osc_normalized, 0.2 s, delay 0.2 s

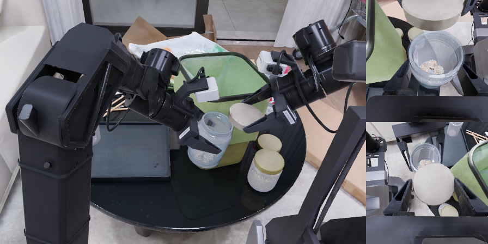R 308 28 337, 7 75 -65, 100 -10 -1, 75. L 299 96 284, 5 -82 -57, -100 -6 0, 75. Camera -130 191 719, 73 -5 -68, -1 -100 6

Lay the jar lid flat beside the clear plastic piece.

[0.051, -0.145, -0.093, -0.012, 0.002, -0.132, -0.04, 0.029, -0.009, 0.076, -0.041, -0.007, 0.016, -0.03]
